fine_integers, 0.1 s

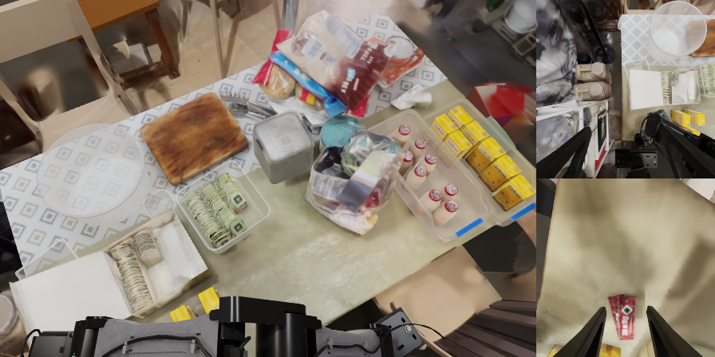R 200 165 29, -4 13 -99, 90 44 2, 55. L 280 291 306, 47 1 -88, 1 -100 -1, 92. Camera 76 -56 828, 38 -21 -90, -48 -88 0
19975,16488,2860,-16092,-25767,-1310,5455,27960,29128,30625,-30423,-91,-7541,9200

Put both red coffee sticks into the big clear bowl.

19872,16195,1875,-16255,-25750,-949,5542,27957,29128,30629,-30425,-92,-7544,9200
